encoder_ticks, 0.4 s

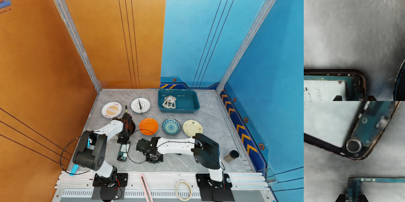R joints 72 116 80 -54 -1 73, 109 45 13, -1 -1 -100, -2 -100 1, 14. L joints -15 90 49 -50 1 -95, 229 244 20, -2 0 -100, 99 -16 -2, 27. Camera -125 64 874, 65 0 -76, 1 -100 0
2870,3365,2954,1430,2041,2884,14,1881,3072,2600,1476,2056,962,27

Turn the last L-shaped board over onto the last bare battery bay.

2870,3365,2954,1431,2041,2884,7,1883,3039,2643,1401,2056,963,27
